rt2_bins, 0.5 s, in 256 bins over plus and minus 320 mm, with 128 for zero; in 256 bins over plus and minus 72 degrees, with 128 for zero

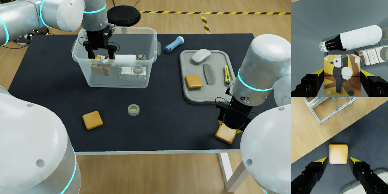R 539 -285 48, 0 0 -100, 55 83 0, 54. L 843 203 93, 1 -1 -100, -28 -96 1, 76. Camera 53 44 795, 65 -2 -76, -2 -100 1

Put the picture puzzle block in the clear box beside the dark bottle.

0 128 128 128 128 128 128 88 127 129 116 129 128 150 147
